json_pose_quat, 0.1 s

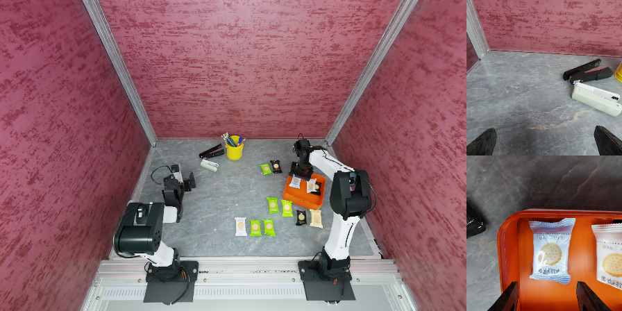R 414 -274 69, 17 -8 -98, -37 -93 1, 53. L 397 315 115, 96 5 -28, 7 -100 5, 92. Camera -131 74 893, 64 -1 -77, -1 -100 1
{"right": {"position": [0.414, -0.274, 0.069], "rotation": [0.023, 0.978, -0.190, 0.090], "gripper": 0.053}, "left": {"position": [0.397, 0.315, 0.115], "rotation": [0.001, 0.799, 0.042, 0.600], "gripper": 0.092}}

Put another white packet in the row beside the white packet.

{"right": {"position": [0.415, -0.286, 0.081], "rotation": [0.029, 0.969, -0.217, 0.116], "gripper": 0.054}, "left": {"rotation": [0.001, 0.799, 0.043, 0.600]}}
